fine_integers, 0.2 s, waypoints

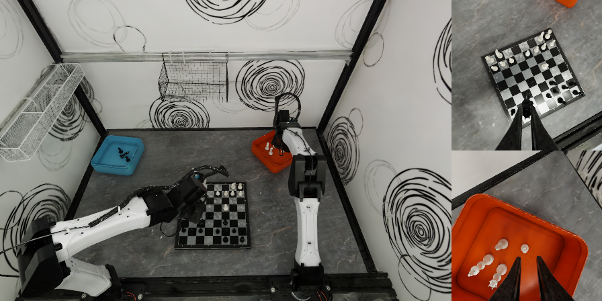R 579 -355 58, 40 -28 -87, -53 -85 3, 23. L 231 36 152, 45 -24 -86, -43 -90 3, 13. Camera -135 -55 896, 64 -2 -77, -2 -100 0
57855,-35460,5836,27825,-7828,7150,2278,23119,3571,15216,28269,-6293,7612,1292

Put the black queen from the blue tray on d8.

58589,-35312,6209,28120,-7760,7500,2268,20590,1631,13935,28480,-6694,7574,882
